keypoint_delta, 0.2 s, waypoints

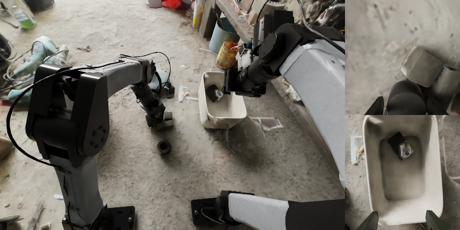R 215 358 297, 4 92 38, 100 0 -9, 57. L -42 529 294, 32 94 -14, 57 -30 -76, 54. Camera 557, 4 87 49, 100 -4 0

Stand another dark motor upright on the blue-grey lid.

R500500500496500500504500500 L500501500478512532523488470
